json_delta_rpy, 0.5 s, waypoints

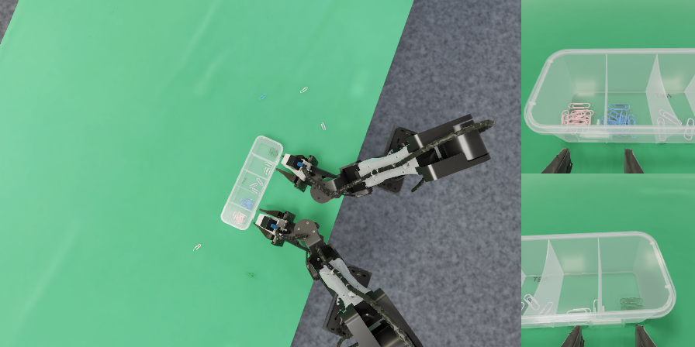R 332 -84 60, 90 -9 -44, -10 -99 -1, 40. L 337 90 54, 90 -4 -44, -6 -100 -2, 40. Camera 352 36 961, 3 -8 -100, -93 -36 0

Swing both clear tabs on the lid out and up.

{"right": {"position": {"x": 0.8, "y": -0.1, "z": -1.9}, "rotation": {"roll": -0.2, "pitch": 0.4, "yaw": 0.3}, "grip": 0.42}, "left": {"position": {"x": 5.7, "y": -2.0, "z": 6.3}, "rotation": {"roll": -0.6, "pitch": -1.1, "yaw": 0.0}, "grip": 0.42}}
